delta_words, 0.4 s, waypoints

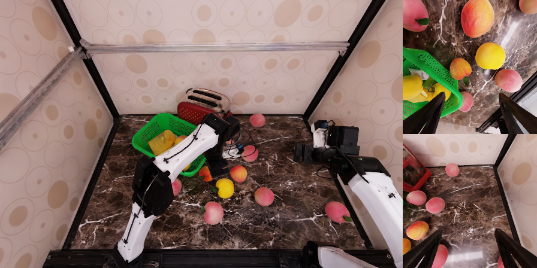R 398 575 391, 7 73 68, 100 -1 -9, 90. L 46 646 364, 0 100 1, 33 1 -94, 90. Camera 800, 0 77 64, 100 0 0

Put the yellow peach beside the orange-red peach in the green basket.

R right 0 tipaway 0 open 1 L right 54 down 48 near 36 tipnear 1 cw 11 tipleft 1 open 1
